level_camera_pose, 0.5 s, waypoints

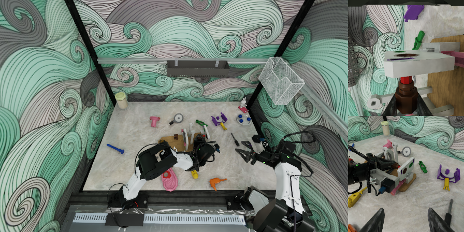R 347 667 357, -65 36 67, 72 0 70, 59. L 155 763 473, 11 25 96, 3 97 -25, 27. Camera 861, 0 76 65, 100 0 0
R587667339435536567572500570059 L539691368511525596503597475027

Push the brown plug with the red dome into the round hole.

R587667339435536567572500570060 L540691368513525596503597474000
